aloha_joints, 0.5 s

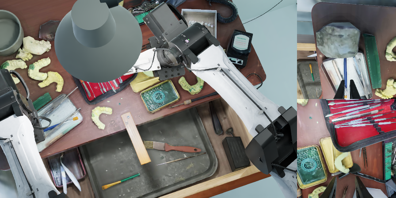R joints 20 143 137 -67 -8 -67, 514 -19 82, 24 24 -94, 97 -7 23, 33. L joints 10 132 116 -70 -4 -83, 457 322 60, 6 8 -100, 100 5 6, 10. Camera 189 109 1065, 24 -8 -97, -32 -95 0
[0.171, 2.300, 2.025, -1.224, -0.063, -1.448, 0.11, 0.343, 2.494, 2.396, -1.161, -0.139, -1.170, 0.34]

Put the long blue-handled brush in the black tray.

[0.171, 2.326, 2.045, -1.211, -0.060, -1.447, 0.11, 0.345, 2.554, 2.434, -1.171, -0.162, -1.176, 0.35]
